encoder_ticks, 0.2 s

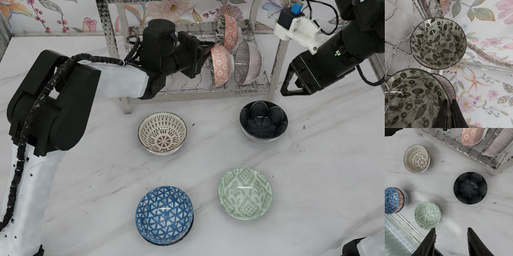R joints 10 86 91 -78 -20 -22, 295 -194 250, 22 38 -90, 59 -78 -19, 40. L joints -29 134 91 29 19 -91, 542 -57 132, 65 -72 -24, 22 -11 97, 7. Camera -123 -3 708, 58 -1 -81, -1 -100 0
2159,3024,3085,1166,1817,1798,40,1722,3575,3082,2378,2260,1015,7

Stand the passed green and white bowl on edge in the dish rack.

2159,3024,3085,1166,1817,1798,40,1706,3556,3130,2236,2232,1070,0
